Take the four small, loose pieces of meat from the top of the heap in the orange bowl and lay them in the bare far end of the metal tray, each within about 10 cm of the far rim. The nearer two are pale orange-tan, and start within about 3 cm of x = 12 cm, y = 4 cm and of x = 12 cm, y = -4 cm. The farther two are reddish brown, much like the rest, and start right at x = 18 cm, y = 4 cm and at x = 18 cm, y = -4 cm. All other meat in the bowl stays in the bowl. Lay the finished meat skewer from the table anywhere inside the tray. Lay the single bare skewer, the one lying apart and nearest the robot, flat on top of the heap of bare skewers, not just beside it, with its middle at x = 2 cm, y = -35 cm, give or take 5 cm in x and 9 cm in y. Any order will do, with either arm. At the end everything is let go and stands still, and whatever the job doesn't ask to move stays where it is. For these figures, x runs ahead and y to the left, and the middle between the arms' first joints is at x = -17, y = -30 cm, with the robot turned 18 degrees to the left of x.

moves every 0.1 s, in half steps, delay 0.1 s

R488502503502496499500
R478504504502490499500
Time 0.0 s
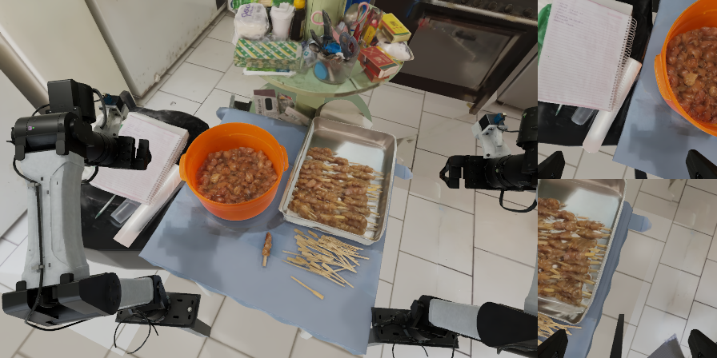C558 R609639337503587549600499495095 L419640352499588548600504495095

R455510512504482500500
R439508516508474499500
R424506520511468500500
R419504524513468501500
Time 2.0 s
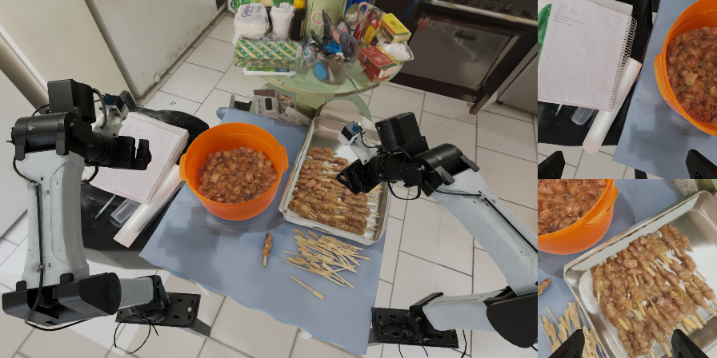C558 R546655352464581547577497564067 L419640352499588548600504495095

R402502529510482513491
R402498531510482515494
R400492531511484517492
R398488535513484516494
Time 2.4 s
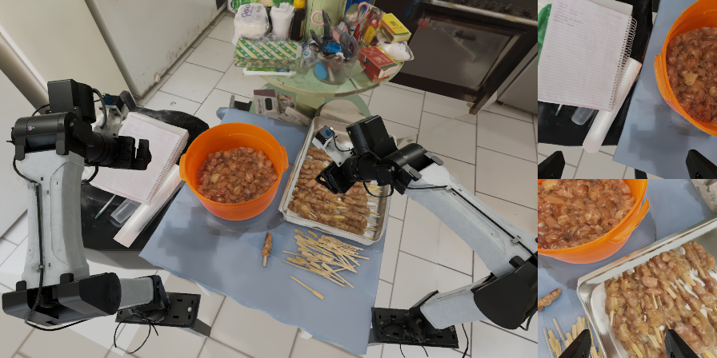C558 R533660354458580544570498571056 L419640352499588548600504495095

R395486533513484516492
R395488533510484515494
R399490532510486515495
R398494530509486516500
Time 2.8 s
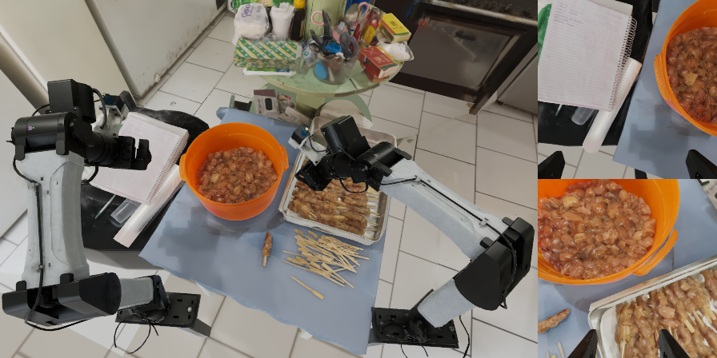C558 R519662358452577542564498576048 L419640352499588548600504495095

R399496528508486514500
R397496528508486514500
R397498528508488514500
R398500526506488515500
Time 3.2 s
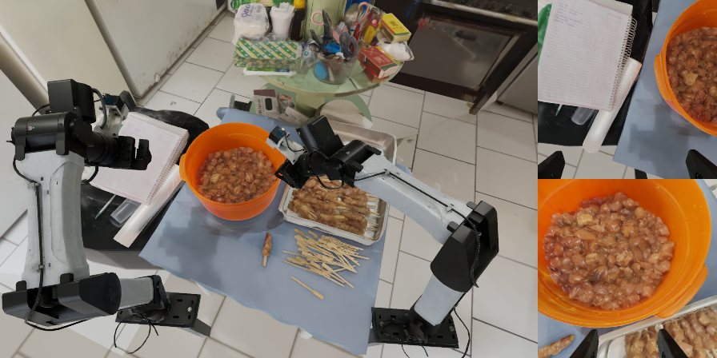C558 R505666362448575541559497580047 L419640352499588548600504495095

R398502526506488515500
R400502525505490513500
R400504525505490513500
R399506523505490513500
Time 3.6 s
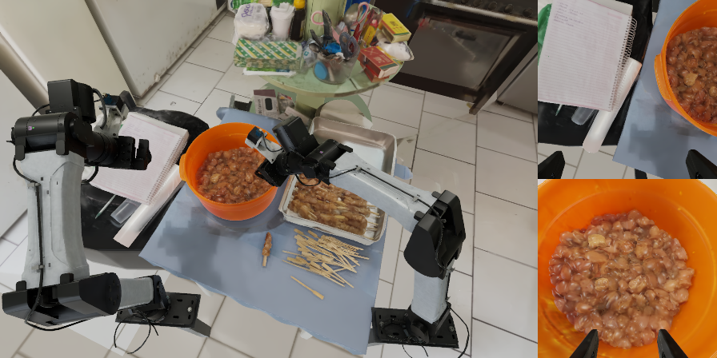C558 R491670366444573539555498583047 L419640352499588548600504495095

R402510524504490511500
R404514523504490511500
R405516521503490512500
R410520517502492510500
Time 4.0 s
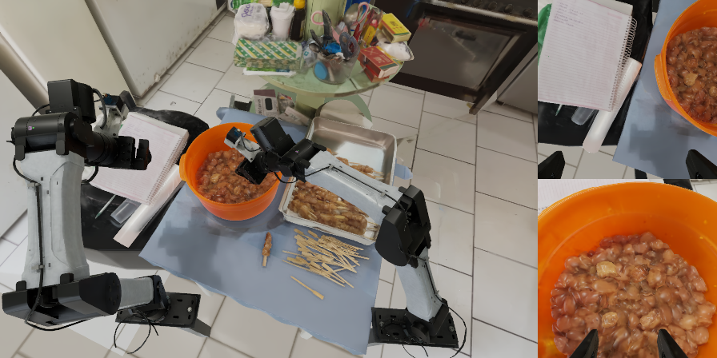C558 R477673370440571538551497586047 L419640352499588548600504495095

R435514509499494509500
R444516505499494507500
R452516504498494505500
R447514508499494507500
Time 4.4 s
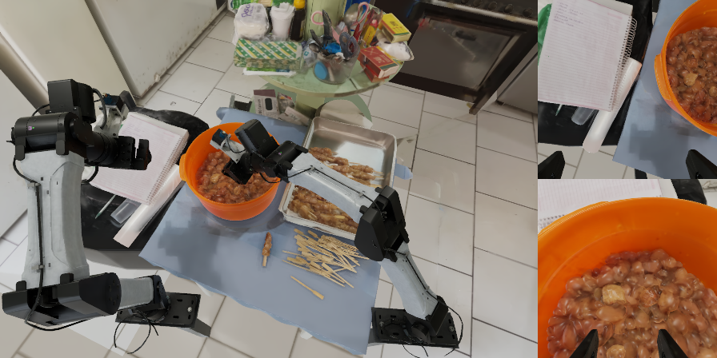C558 R468676373438568538550497587047 L419640352499588548600504495095

R459518499497494503500
R467524494494494502500
R471522492496496501500
R471516497497496503500
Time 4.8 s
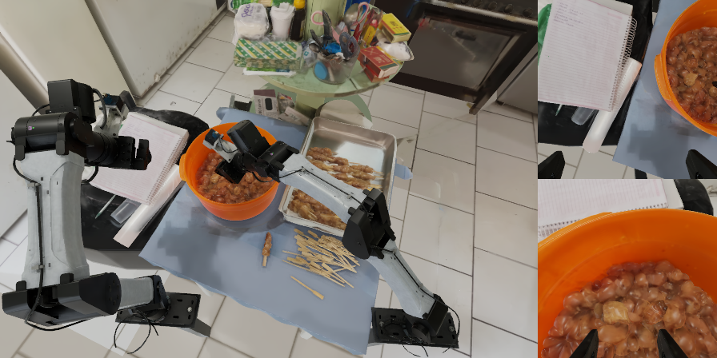C558 R464679374437568537548497587047 L419640352499588548600504495095

R473516496498496505500
R475516497497496503500
R479518496
R477520496498496505500
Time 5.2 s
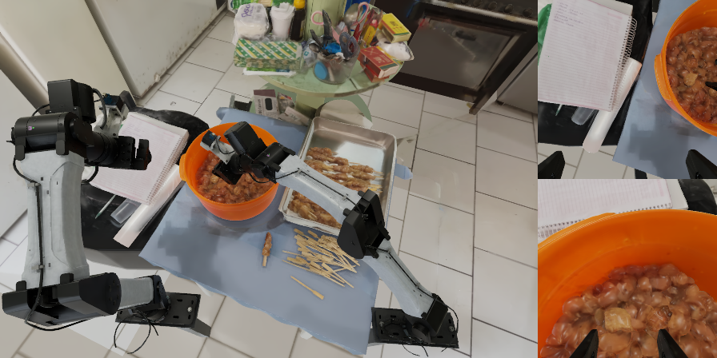C558 R462680374436568537548497588047 L419640352499588548600504495095

R483522494
R483516494
R483514494
R483510494
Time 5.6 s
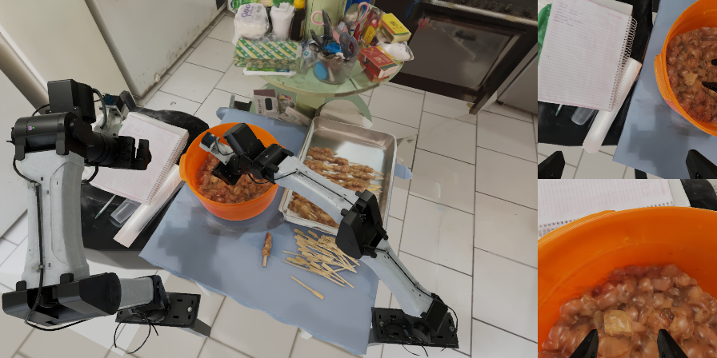C558 R461682374436568537548497588047 L419640352499588548600504495095

R483510494
R483510494
R485510495
R490506497
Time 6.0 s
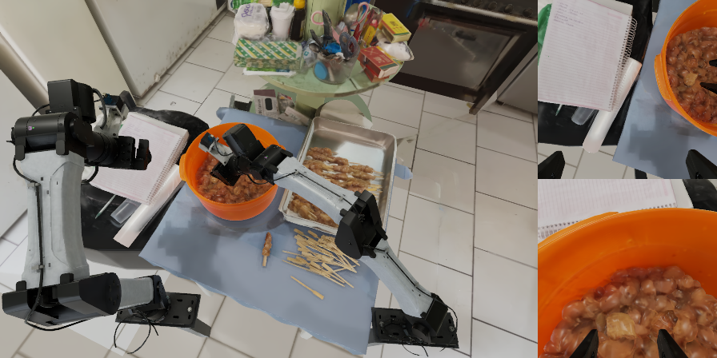C558 R460683373435567536547498588047 L419640352499588548600504495095

R496500500
R498492501
R499490503
R501492502
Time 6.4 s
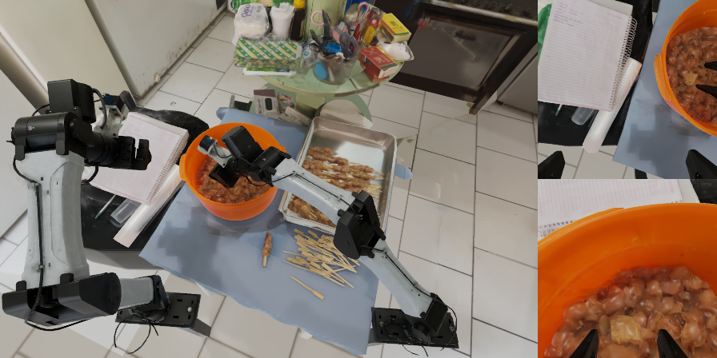C558 R459684373435567535546499589047 L419640352499588548600504495095

R503492501
R503494501
R503494501
R503494501
R503494501
R503494501
R503494501
R503494501
R503494501
R502494499
R500494500
R500494500
R502494499
R500494500
R494518500
R490536502
R488540503
R490550502499500498500
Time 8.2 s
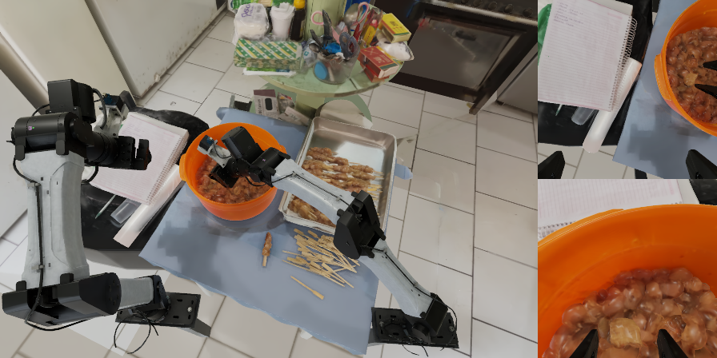C558 R459686374434567535546499589047 L419640352499588548600504495095

R487552501
R489564500
R490568497496500495500
R492570497495500493500
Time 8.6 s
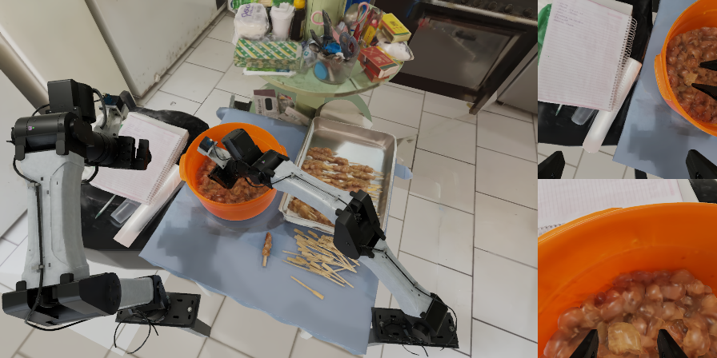C558 R458687374433565536546499589047 L419640352499588548600504495095

R492566497495500493500
R494570496495500493500
R496572495495500493500
R496574495495500493500
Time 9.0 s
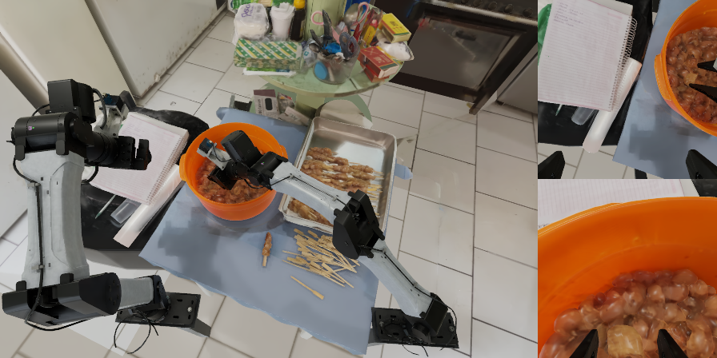C558 R457689374433565536546499589047 L419640352499588548600504495095

R497570497495500493500
R497560497498500494500
R497558497496500495500
R498558494495500493495
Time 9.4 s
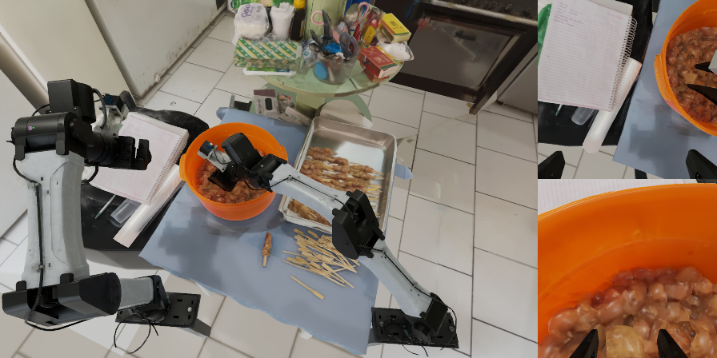C558 R457692374433565536546499589047 L419640352499588548600504495095

R497548497496500495495
R497548497496500495490
R496548495496500495490
R498546494495500493490
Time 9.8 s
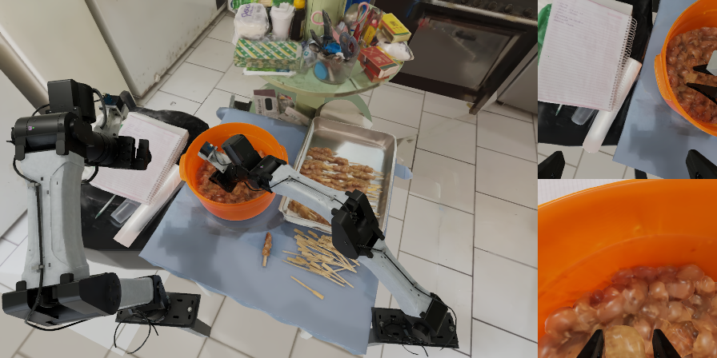C558 R457693374433565536546499589035 L419640352499588548600504495095

R500538496496500495490
R501520497499502496490
R504520499499502496490
R506518500498502494490
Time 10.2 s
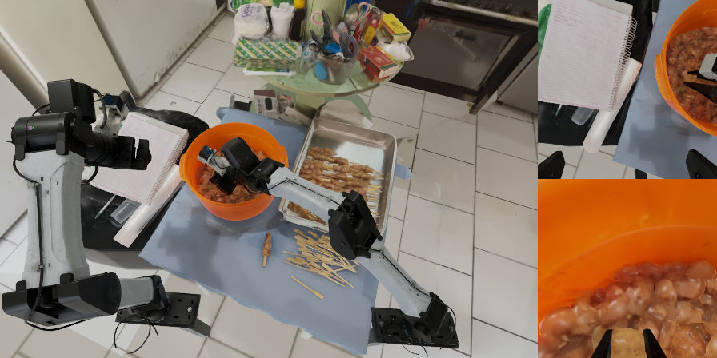C558 R456695373433566535545499589021 L419640352499588548600504495095

R506520500498502494490
R506518500498502494495
R506518500498502494495
R506518500498502494495
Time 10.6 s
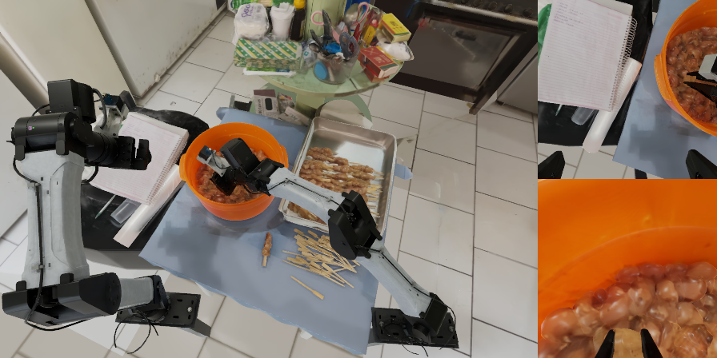C558 R456695373433566535545499589020 L419640352499588548600504495095

R507518501498502494505
R506518500
R506516500
R506516500
R506516500
R506516500
R506516500
R506504500
R506494500
R509468501
R511446500499502498500
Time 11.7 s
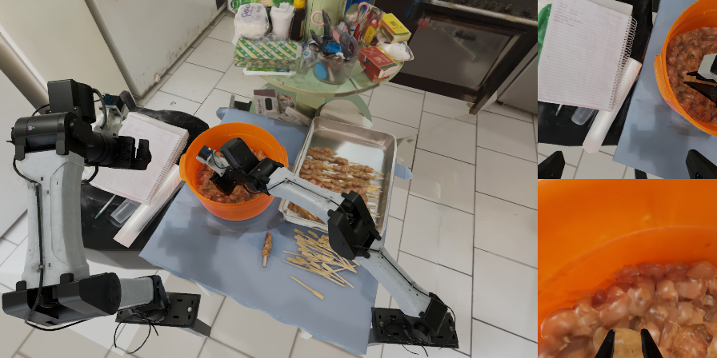C558 R456695373434567535546499589020 L419640352499588548600504495095

R527424504501506502500
R542404507505510507500
R558388511506514509500
R571372517506516510500
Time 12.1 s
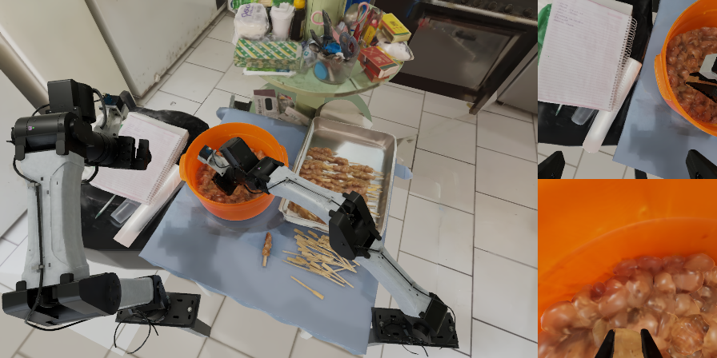C558 R460695372438571535548499588020 L419640352499588548600504495095

R577358530510520515500
R551358529514514518500
R545348525517514521500
R520358518518506523500
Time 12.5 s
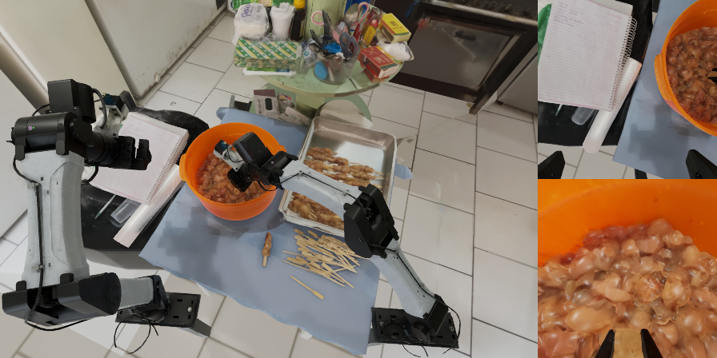C558 R472691376445573540557499582020 L419640352499588548600504495095

R535362516515510522500
R545354521515512522500
R539360521515510522500
R550352527518514523500
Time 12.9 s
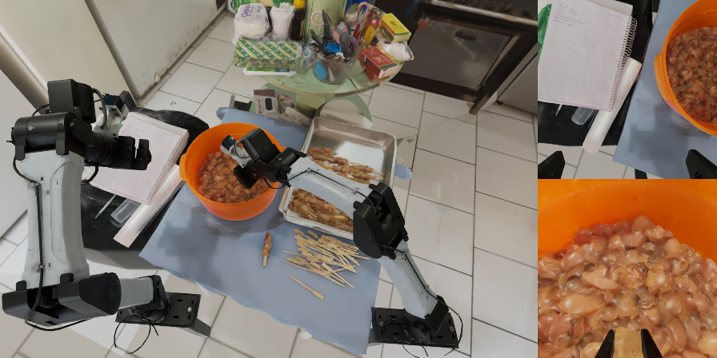C558 R478687377447574542561499579020 L419640352499588548600504495095

R556354523517516521500
R566358521516518519500
R547364520517512521500
R551364520516514519500
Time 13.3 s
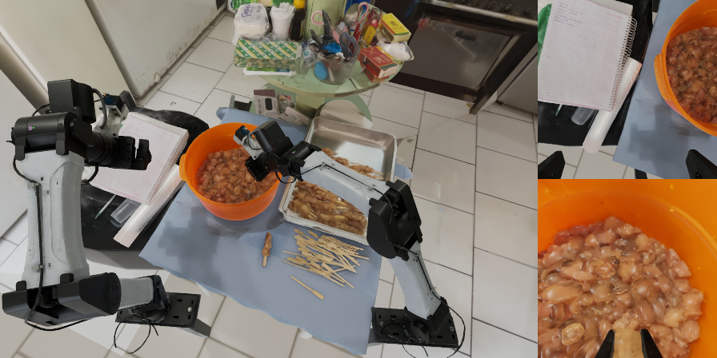C558 R487681380450573547568499574020 L419640352499588548600504495095

R559372519516516517500
R574374518515520516500
R586374521515524516500
R588370525515524516500
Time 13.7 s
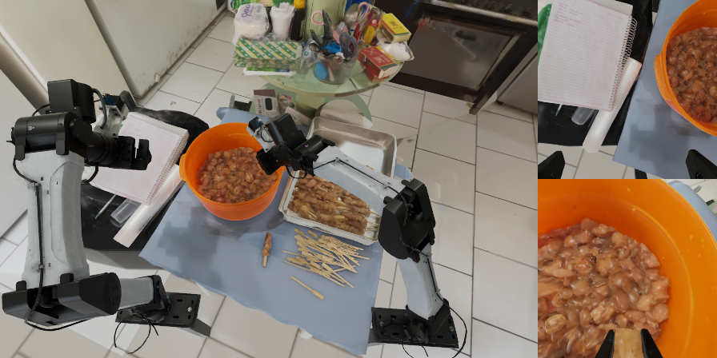C558 R497677382455573551574498567020 L419640352499588548600504495095

R587378523515526516500
R586390521515526516500
R587406519514528514500
R588412521514530514500
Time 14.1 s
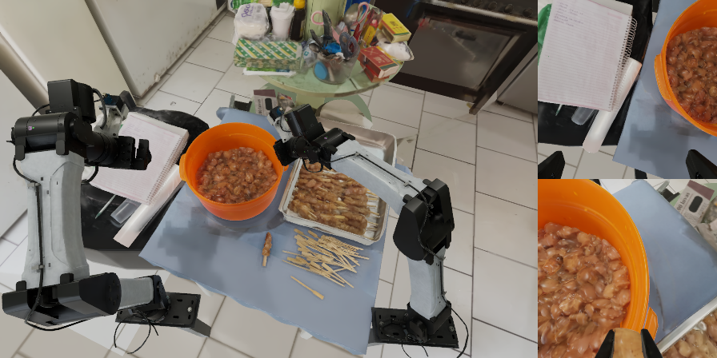C558 R511673386464574557583498555020 L419640352499588548600504495095

R587420523514532514500
R585426524516532513500
R582432527516532513500
R578434529519530514500
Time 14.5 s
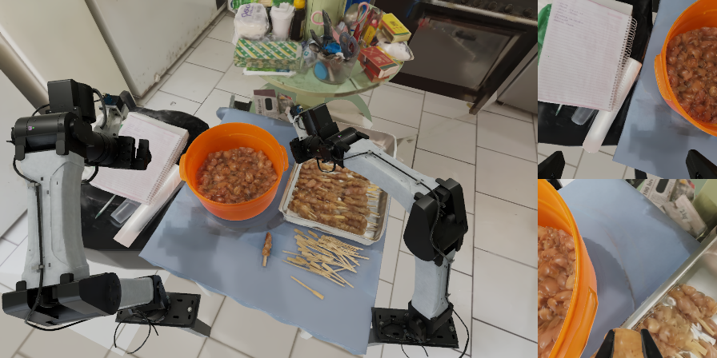C558 R525677389476577559591497541020 L419640352499588548600504495095

R575434532521530515500
R575432532523530514500
R574428535526530516500
R573426537527530515500
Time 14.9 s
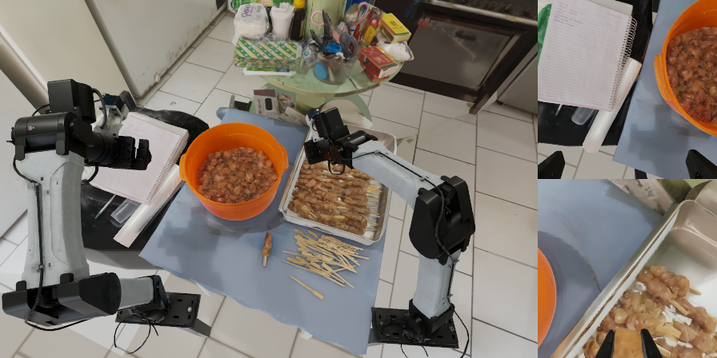C558 R538683392486579560596496526020 L419640352499588548600504495095

R574426539527530515500
R575428541527530513500
R575428541527528513500
R576434539524528512500
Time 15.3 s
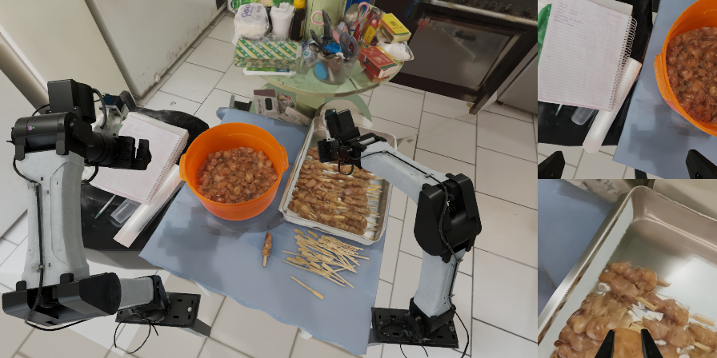C558 R550687396496578563599496511020 L419640352499588548600504495095

R576442539523528510500
R576448539523530510500
R574456539521530509500
R574466539518530508500
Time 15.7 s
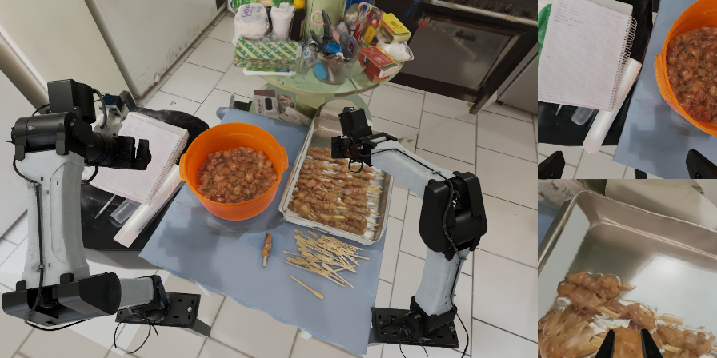C558 R563688399506577564600496496020 L419640352499588548600504495095

R575476541517528506500
R575484541517528506500
R574482544517530506500
R574482544517530506500
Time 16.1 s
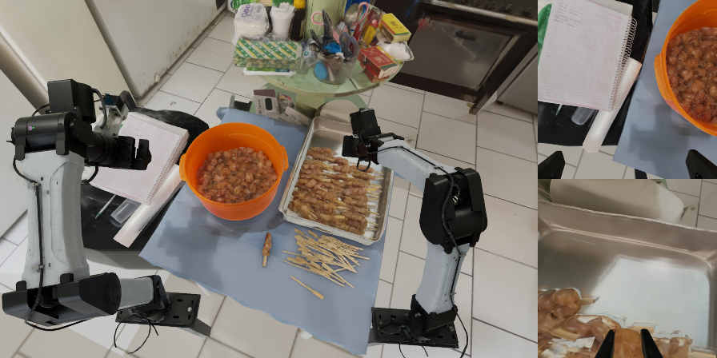C558 R575694402515578561598495481020 L419640352499588548600504495095

R572484546517530506500
R570478552519530505500
R567474555521530504500
R564474556521528504500
